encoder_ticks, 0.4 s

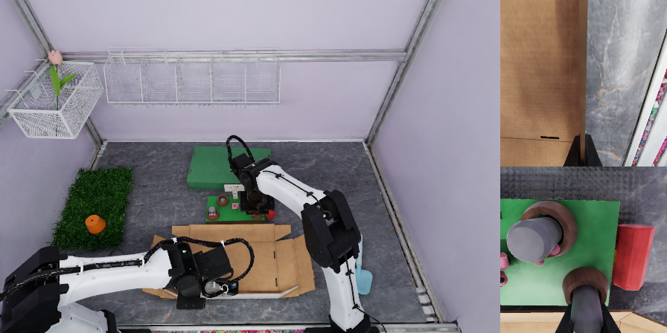R joints 34 118 97 -62 6 32, 360 -85 62, 14 -3 -99, 0 -100 3, 22. L joints -66 86 53 -57 -5 24, 109 88 46, 7 3 -100, -100 0 -7, 2. Camera -128 -54 864, 65 -1 -76, -1 -100 0
2434,3396,3150,1338,2120,2416,22,1297,3026,2652,1405,1994,2319,2

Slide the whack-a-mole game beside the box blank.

2455,3426,3199,1313,2106,2435,0,1304,3054,2619,1468,2007,2329,0
